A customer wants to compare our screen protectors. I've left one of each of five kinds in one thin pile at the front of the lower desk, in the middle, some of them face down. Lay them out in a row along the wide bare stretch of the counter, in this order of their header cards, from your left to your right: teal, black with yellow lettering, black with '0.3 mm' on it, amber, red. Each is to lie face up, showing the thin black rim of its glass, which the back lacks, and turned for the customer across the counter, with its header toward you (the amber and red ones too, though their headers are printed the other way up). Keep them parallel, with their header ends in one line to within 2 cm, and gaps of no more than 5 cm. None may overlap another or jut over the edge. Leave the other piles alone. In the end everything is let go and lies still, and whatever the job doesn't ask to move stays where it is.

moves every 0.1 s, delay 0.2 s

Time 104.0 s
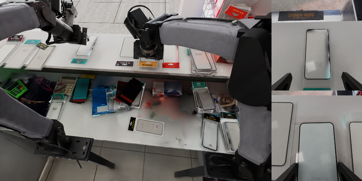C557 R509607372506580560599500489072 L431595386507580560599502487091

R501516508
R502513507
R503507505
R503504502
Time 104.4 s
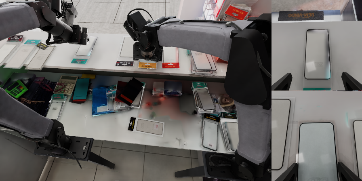C557 R509610374507580560599501488072 L431595386507580560599502487091

R503504501
R503504500
R503504500
R503504500
R502504500
R502504500
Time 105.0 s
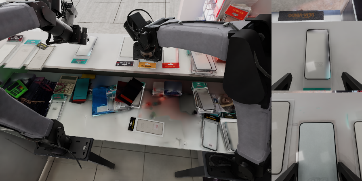C557 R509610374507579560599501487072 L431595386507580560599502487091

R501501500
R500499500500500500500
R500499500500500500520
R500499499500499500520
R500499498499499500512
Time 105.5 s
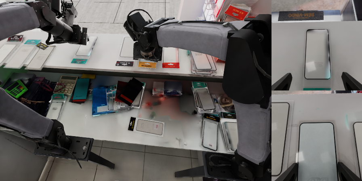C557 R509610375508579561599501486076 L431595386507580560599502487091

R499500497
R499499497
R499499498
R499497498 L509499488500504501500
R499494498 L517497476500507501500
R499492498 L523495464499510502500
R499492498 L520495465499509502500
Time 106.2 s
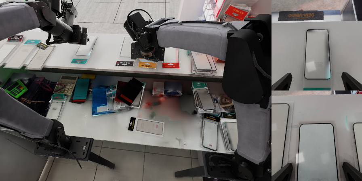C557 R509610375508579561599501486091 L431595386507580560599502486091

R499484498 L519496461499509502500
R499477498 L518505454496509502500
R498470498 L521511445494511503500
R497472499 L515509454494509503500
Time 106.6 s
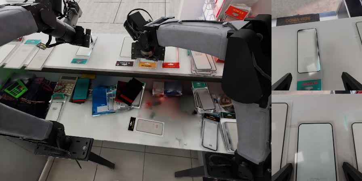C557 R510610375509580560599499486091 L438591379512577562597504476091

R502468495 L513511455495510503500
R506464492 L513515452494511503500
R509456490 L516520445493513504500
R506454492502499503500 L513515454494510503500
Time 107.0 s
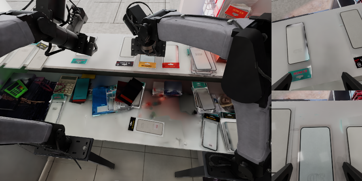C557 R511605375510580559599498486091 L444591369517577561594506466091

R511450488503498504500 L512518455494511503500
R516447484504498504500 L511523454494512504500
R522444480504498504500 L514528447494514505500
R519454481503498503500 L509523456494511504500
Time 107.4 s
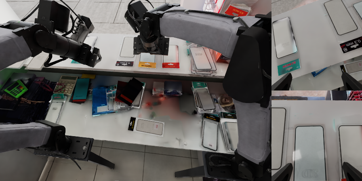C557 R514602374512581557599496485091 L450593358522578558589508455091

R520462479502497502500 L508525459495512504500
R522469476501496501500 L509530460495513504500
R526469473500496501500 L513536455495516505500
R519468479502496502500 L510526466496512504500
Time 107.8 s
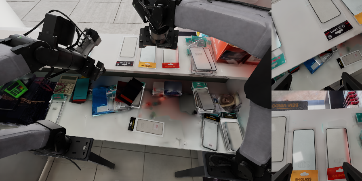C557 R520592370511580559599499483091 L455598347528580553582510443091

R519464480503496503500 L511525474498511503500
R520466477503495503500 L514529476499512502500
R525467474502495502500 L518537472499515503500
R518469478503496502500 L512527480500511502500
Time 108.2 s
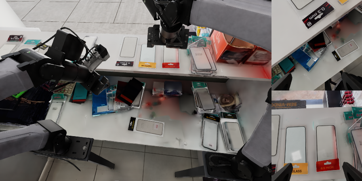C557 R527588366512581558598498483091 L460606338532583546572510431091

R509473484503496503500 L516524487501510500500
R502481488502495502500 L520527491501510500500
R500487489501495501500 L525537488500513501500
R500486490501496501500 L518532490499510501500
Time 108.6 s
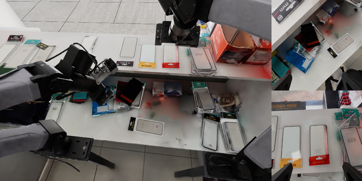C557 R532583362511580559598499483091 L466614332537584541562511422091

R500485490502496502500 L518529492500509500500
R500485491502496502500 L522528492501510499500
R500486492502497502500 L526536487500513499500
R499488495502498502500 L518530488500510500500
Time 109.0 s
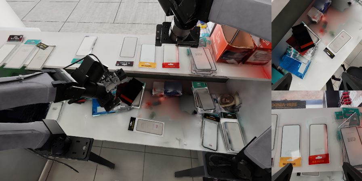C557 R533583361510580559599499485091 L474625330540585535551511415091

R499494497 L519527489500511498500
R498500499 L523527488499513497500
R499502500 L526535484498516498500
L519529483497514498500
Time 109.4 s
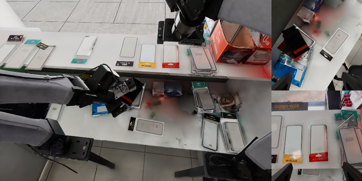C557 R533579360508579561599501486091 L481634328542585531541512410091

L520527484497515497500
L523527486497516496500
L525535484496519497500
L528535487496520495500
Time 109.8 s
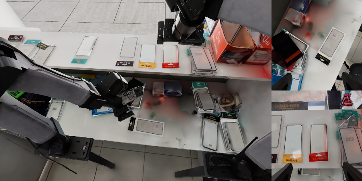C557 R533579360508579560599501486091 L487643325545586524531510405091

L532530493497521492500
L534530494497521490500
L525518494498516492500
L519521491497515492500
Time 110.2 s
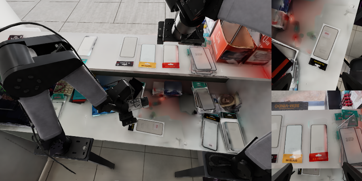C557 R533579360508579560599501486091 L494659323548587510511505401091

L515525490497514492500
L514537489495515493500
L508529489496512495500
L507527490497511494500
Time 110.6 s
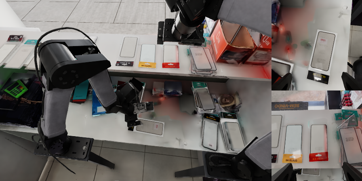C557 R533580360508579560599501486091 L500667322553585504500504400091

L507525491497510494500
L504530489496509495500
L500527488495508496500
L499519488496506497500
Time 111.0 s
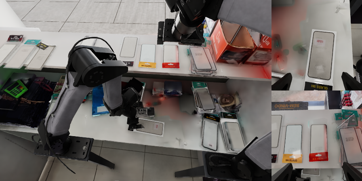C557 R533580359508579560599501486091 L502678321556583498491504401091

L498515489496505497500
L497512489496504498500
L495513488495503498500
L493512488495503499500
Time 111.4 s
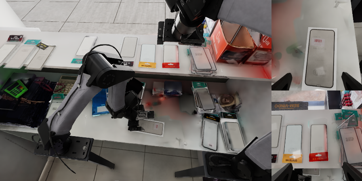C557 R533580359508579560599501486091 L503684321557582496486504401091

L493511488495502500500
L493510488495502500500
L494510488495502500500
L493510488495502500500
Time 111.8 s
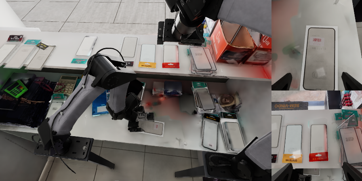C557 R533580359508579560599501486091 L504688321558581495485505401091

L492508487494502500500
L492505487494502500500
L492503488494502500500
L492502488494502501500
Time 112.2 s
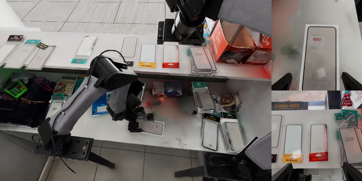C557 R533580359508579560599501486091 L504690321559581495485505401091

L492503488494502501500
L492503489495501501500
L492504490496501502500
L492504491497500502500
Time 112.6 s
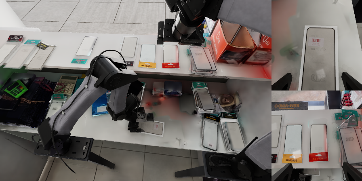C557 R533580359508579560599501486091 L504689320560580493484504401091

L494502494498500502500
L495502496
L498501499
hold
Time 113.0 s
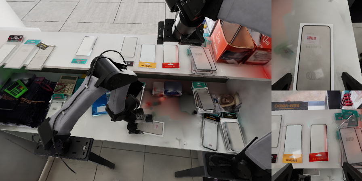C557 R533580359508579560599501486091 L502690318559580491483501401091

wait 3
L503505501499501501500
L507508502500503501500
L511510503500504501500
L512508504501504500500
L511507502501504500500
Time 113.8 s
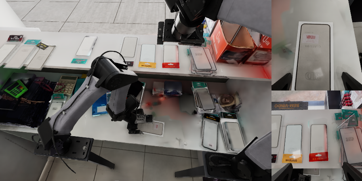C557 R533580360508579560599501486091 L503692318558581490483500402091

L507505501500503500500
L505507500
L504507499
L504509500
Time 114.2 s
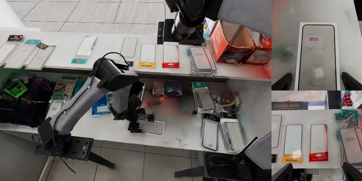C557 R533580360508579560599501486091 L504694320558581489481501402091

L504506500
L506503501
L506501501
L506501501
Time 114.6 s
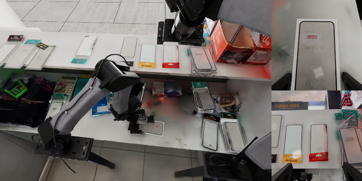C557 R533580360508579560599501486091 L504696319557581488480500402091

L505501501
L505501502
L504501501
L503501500
hold
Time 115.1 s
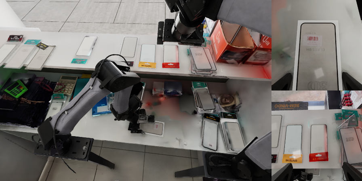C557 R533580360508579560599501486091 L505696320558581488480500402091

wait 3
L499500500
hold
L499500500501500500495
L499500500501500500495
L499500500501500501490
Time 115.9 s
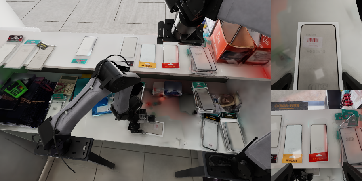C557 R533580360508579560599501486091 L506696320558580488479500402089

L499500500501500501490
L499500500500500501490
L498500501500500501490
L498500502500499501490
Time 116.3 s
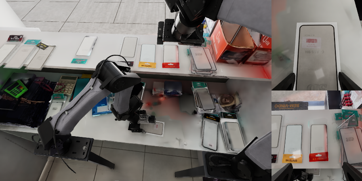C557 R533580360508579560599501486091 L506696319558580488479500402077

L498500502500499501490
L498500502500499501495
L498500501500499501495
L499494501500500500495
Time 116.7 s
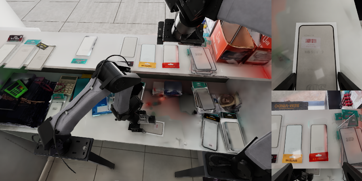C557 R533580360508579560599501486091 L506696319558580488479500402075

L499488501500500500505
L499474501
L502460502
L507462505
L513471509503500496500
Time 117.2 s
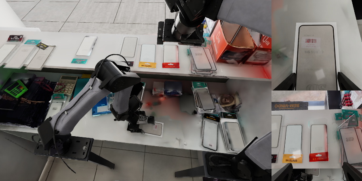C557 R533580360508579560599501486091 L503695317556582486479498402075

L513483509503500496500
L508489506502500497500
L509488507502500497500
L510488507502500496500
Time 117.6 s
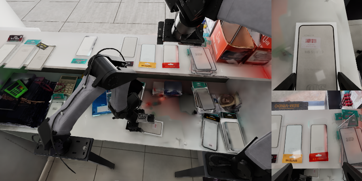C557 R533580360508579560599501486091 L503689317555582487479498402075

L510488507502500496500
L509490506502500497500
L506494503
L503497501
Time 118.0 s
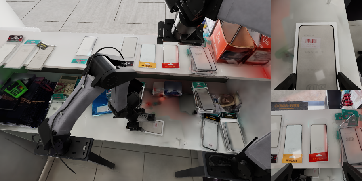C557 R533580360508579560599501486091 L504687319556582487479500402075

hold
hold
L496485501499497501500
L491471501497494502500
L487460502496491504500
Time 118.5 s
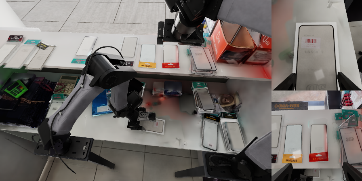C557 R533580360508579560599501486091 L505686319557581488479501402075

L490473502496492503500
L483478501495491505500
L474480496493489508500
L469472494493488509500
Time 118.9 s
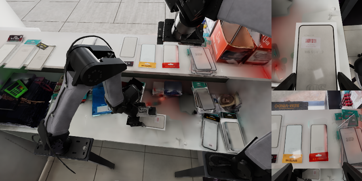C557 R533580360508579560599501486091 L505673320559580491483501401075

L480478498495490506500
L480479499495490505500
L473481496494489506500
L466475493493488507500
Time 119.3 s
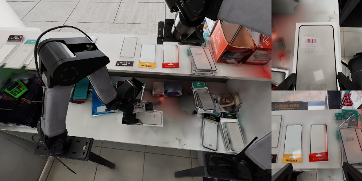C557 R533580360508579560599501486091 L500662320558581494492498400075

L476481496495491505500
L477481497495491505500
L472482493494490505500
L465476491493488505500
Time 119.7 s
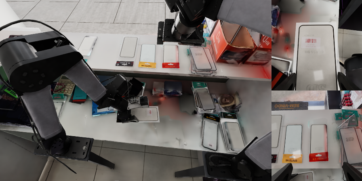C557 R533580360508579560599501486091 L495653320557582496499496400075

L474483494494491504500
L475483494494491504500
L472483491493491504500
L468475489494489502500
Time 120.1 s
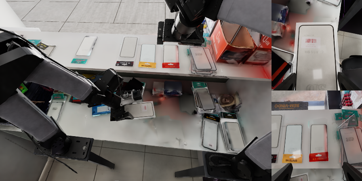C557 R533580360508579560599501486091 L488643320558581500508495400075

L476483491494492502500
L476485489494493502500
L475484488493493501500
L473474488494492499500
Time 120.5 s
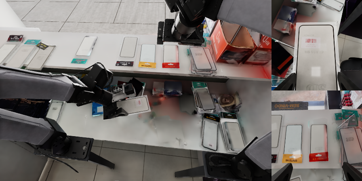C557 R533580360508579560599501486091 L482633321559580506516496401075

L481481489494494499500
L482482486493496498500
L481479485494496498500
L480467488497494495500
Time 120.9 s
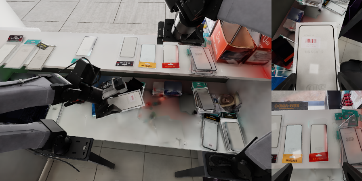C557 R533580360508579560599501486091 L475625320561578512524497403075

L488474491498497495500
L489472492497496496500
L487469494497494497500
L484459495500491496500
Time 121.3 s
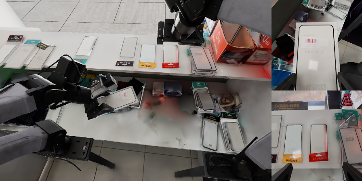C557 R533580360508579560599501486091 L469617318563576518531496405075

L490467497500494496500
L489471500497491498500
L487471505494487499500
L487470509495486499500
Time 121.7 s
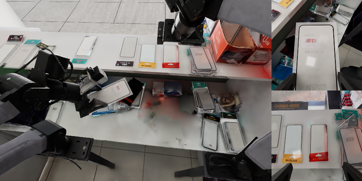C557 R533580360508579560599501486091 L464606318564572527539500408075

L487468519496483501500
L487472525495480502500
L489479524495482503500
L490484532494481503500
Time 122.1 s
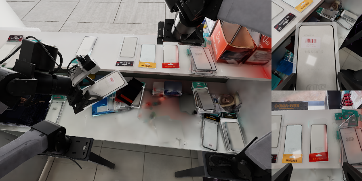C557 R533580360508579560599501486091 L460597321561572533550497414075

L490486538494479504500
L491485540495480504500
L492486545497480504500
L493488549498479503500
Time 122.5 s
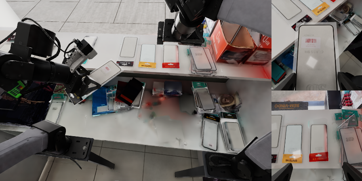C557 R533580360508579560599501486091 L458592329552576538564495423075

L494488552499479503500
L496488557501479502500
L497488561504479502500
L498490564505479502500
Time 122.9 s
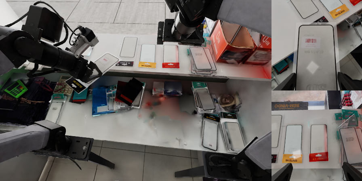C557 R533580360508579560599501486091 L457591341540582540577493437075

L498491550505483501500
L499493551506484501500
L500495554506483501500
L501498562506481501500
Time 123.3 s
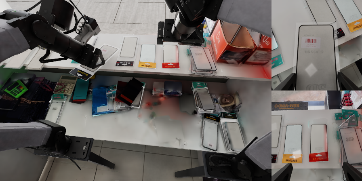C557 R533580360508579560599501486091 L457591352532584544585495448075

L501497551506485501500
L500500550507485501500
L501503552508484501500
L502509559508482501500
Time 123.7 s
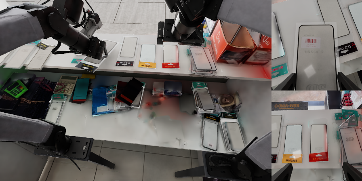C557 R533580360508579560599501486091 L457593363524585547591496460075

L501506548507486500500
L501509545508487500500
L502509543509487500500
L502513545509487500500
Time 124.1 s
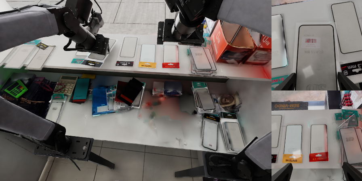C557 R533580360508579560599501486091 L457598373516585549596498471075

L503514542508488500500
L503507536508491500500
L503505531508493500500
L504504527508494500500
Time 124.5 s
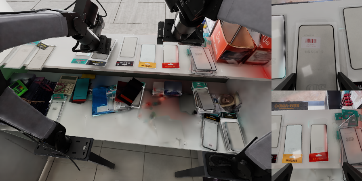C557 R533580360508579560599501486091 L457605379511585552598500480075

L504506524507495500500
L503508521506496500500
L503511518505496500500
L502514516504496501500
